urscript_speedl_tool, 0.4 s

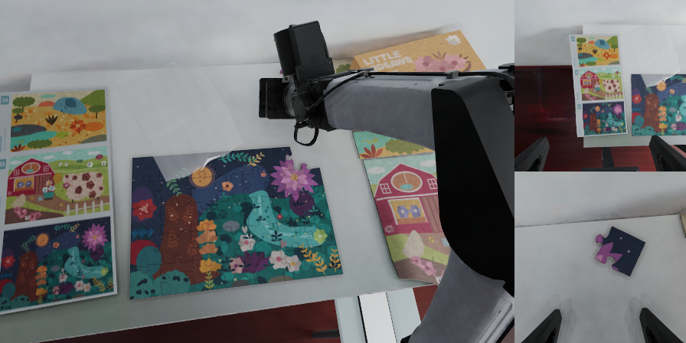R 106 550 416, -2 79 61, 100 -1 5, 75. L -284 266 160, -5 88 47, 99 -2 13, 95. Camera 582, 8 90 43, 100 -8 0

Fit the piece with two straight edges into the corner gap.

speedl(in_tool([0.039, 0.004, 0.058, -0.48, 0.27, 0.42]), a=5) # right
rq_move(48) # right
speedl(in_tool([0.000, 0.000, 0.000, 0.00, 0.00, 0.00]), a=5) # left
rq_move(0) # left
